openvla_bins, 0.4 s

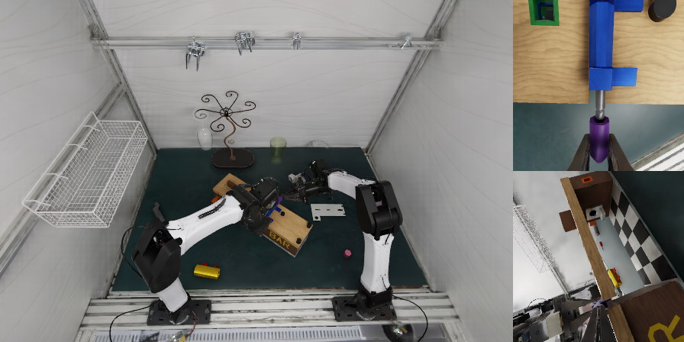R 112 101 922, -96 28 9, 28 76 59, 0. L 1 201 825, 13 48 86, 81 46 -38, 16. Camera 887, 1 -65 -76

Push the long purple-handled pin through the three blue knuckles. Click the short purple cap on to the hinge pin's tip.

128 128 128 128 128 128 0 134 123 133 128 128 128 34
